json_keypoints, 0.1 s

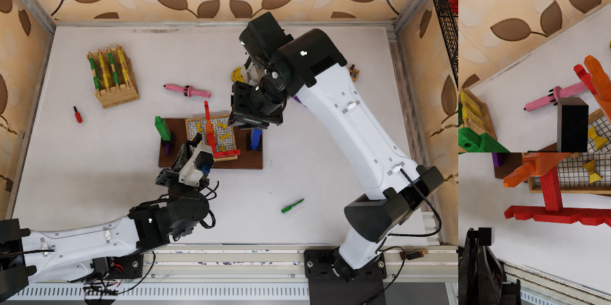R 278 -33 264, -6 46 -88, -4 -89 -46, 21. L 250 84 177, 98 -1 -18, -10 -84 -53, 7. Camera 7 -18 856, 33 0 -94, 0 -100 0
{"right": {"points": [285.6, -88.2, 370.2, 278.8, -14.7, 273.4, 277.3, -50.7, 254.7]}, "left": {"points": [132.4, 84.7, 198.3, 249.1, 72.6, 169.8, 251.8, 95.5, 184.2]}}

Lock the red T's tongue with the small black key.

{"right": {"points": [281.9, -92.4, 388.2, 281.5, -13.7, 295.4, 280.8, -49.0, 274.5]}, "left": {"points": [135.1, 67.4, 207.1, 254.4, 59.0, 193.7, 255.1, 76.5, 203.3]}}
